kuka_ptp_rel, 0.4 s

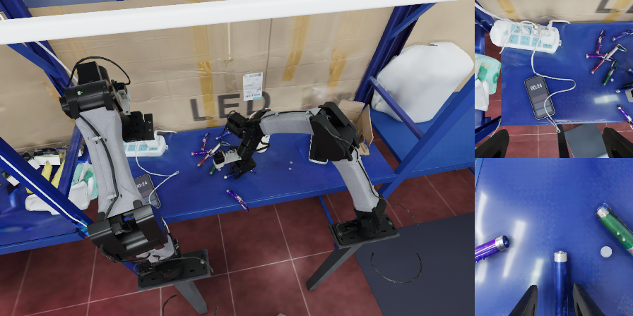R joints 43 129 99 -49 -24 -59, 297 68 22, -15 42 -89, 97 25 -5, 37. L joints 12 76 99 -85 8 11, 273 346 310, 49 -2 -87, -2 -100 1, 92. Camera -248 159 815, 61 -12 -79, -19 -98 -1

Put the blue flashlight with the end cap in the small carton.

R: PTP_REL {A1 0.10, A2 -0.17, A3 -0.24, A4 0.17, A5 0.01, A6 0.13}
R: GRIP(37.2)
